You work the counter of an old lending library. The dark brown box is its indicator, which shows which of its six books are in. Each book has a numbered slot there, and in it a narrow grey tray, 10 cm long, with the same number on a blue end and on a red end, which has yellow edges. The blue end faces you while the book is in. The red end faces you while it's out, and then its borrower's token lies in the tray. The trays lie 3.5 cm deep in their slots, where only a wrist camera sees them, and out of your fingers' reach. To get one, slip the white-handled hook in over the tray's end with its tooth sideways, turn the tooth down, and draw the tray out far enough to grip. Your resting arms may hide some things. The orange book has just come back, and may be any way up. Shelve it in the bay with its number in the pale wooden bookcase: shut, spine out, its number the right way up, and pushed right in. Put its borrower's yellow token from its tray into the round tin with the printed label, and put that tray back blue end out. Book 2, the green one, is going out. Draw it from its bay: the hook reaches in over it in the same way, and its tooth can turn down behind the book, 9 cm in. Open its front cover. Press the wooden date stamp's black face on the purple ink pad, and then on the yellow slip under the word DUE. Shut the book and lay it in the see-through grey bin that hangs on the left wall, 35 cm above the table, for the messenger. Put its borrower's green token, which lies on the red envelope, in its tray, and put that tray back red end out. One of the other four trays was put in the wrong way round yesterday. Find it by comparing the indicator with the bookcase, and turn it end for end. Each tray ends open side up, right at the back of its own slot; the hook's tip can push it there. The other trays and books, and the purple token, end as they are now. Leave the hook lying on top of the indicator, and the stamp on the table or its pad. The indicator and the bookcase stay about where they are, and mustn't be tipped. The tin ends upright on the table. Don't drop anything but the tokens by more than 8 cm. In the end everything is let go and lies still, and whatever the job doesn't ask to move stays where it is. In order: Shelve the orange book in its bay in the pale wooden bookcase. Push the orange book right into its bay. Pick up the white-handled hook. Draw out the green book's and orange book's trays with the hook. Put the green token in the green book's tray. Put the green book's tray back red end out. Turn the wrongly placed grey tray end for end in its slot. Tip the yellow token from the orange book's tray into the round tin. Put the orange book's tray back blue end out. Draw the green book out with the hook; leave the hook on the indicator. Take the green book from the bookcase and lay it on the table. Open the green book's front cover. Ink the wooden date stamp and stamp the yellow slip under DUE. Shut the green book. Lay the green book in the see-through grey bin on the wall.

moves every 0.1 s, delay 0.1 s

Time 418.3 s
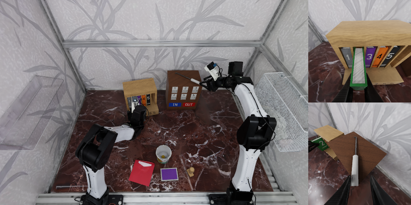C549 R570653426436550559566497575044 L470688404482535592598501518022

R499485479503496501540 L516480459502497492490
R500485475503496501540 L520478462504495487490
R504484463504497501530 L521484467505493483490
R508479456506497501510 L521491469505492481490
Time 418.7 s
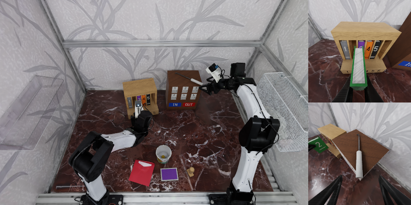C549 R569655420435552555565500576088 L480683394487534593598492517022

R510478458507497501505 L515495474505492482490
R508477461506497502500 L517496474506491480490
R505483461504497503500 L520494473507490477490
R500489469502497503500 L514494478506491482490
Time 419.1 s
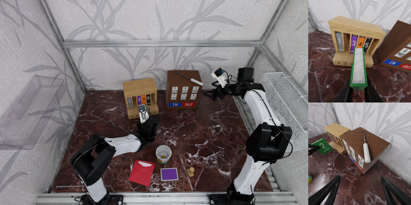C549 R573653410435552556566501575092 L488683388489533594595477519022

R494493475497499506500 L517495478506491481490
R488495481492501508500 L518497477506490479490
R488497483492501508500 L513497482505490483490
R486499483488502510500 L520498480505491482490
